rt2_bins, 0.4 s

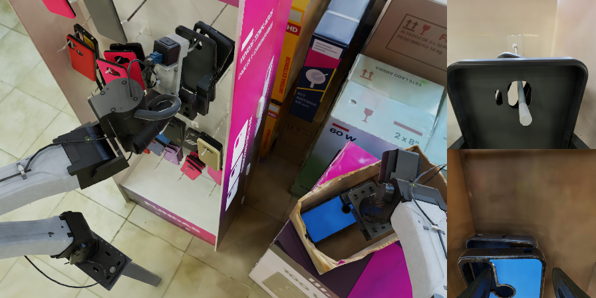R 406 -184 42, 16 9 -98, -53 -83 -16, 61. L 374 221 338, 100 -1 -3, -1 -100 -1, 77. Camera 65 -33 809, 37 24 -90, 54 -84 0

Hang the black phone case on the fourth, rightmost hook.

0 128 127 128 128 128 128 86 137 129 127 128 128 128 85
